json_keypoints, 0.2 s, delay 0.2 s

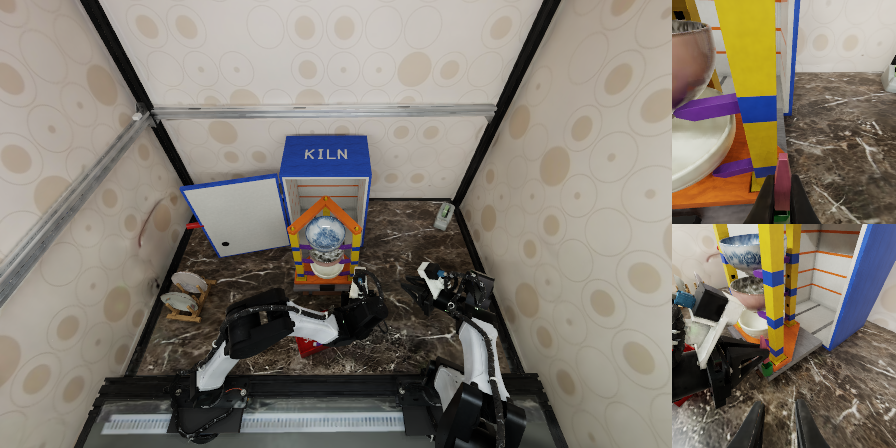R 240 -240 185, 60 76 -25, 78 -62 0, 21. L 295 -109 104, 97 -8 -23, -8 -100 1, 11. Camera -145 -36 907, 64 0 -77, -1 -100 0
{"right": {"points": [167.1, -330.4, 215.7, 223.7, -226.9, 185.3, 255.7, -252.6, 185.3]}, "left": {"points": [178.9, -100.1, 130.7, 294.2, -125.2, 103.8, 296.6, -93.8, 103.3]}}

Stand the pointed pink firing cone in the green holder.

{"right": {"points": [169.0, -330.7, 217.4, 224.5, -226.3, 188.2, 256.6, -251.4, 188.1]}, "left": {"points": [179.1, -99.6, 122.3, 294.6, -121.6, 95.2, 296.5, -96.7, 94.9]}}
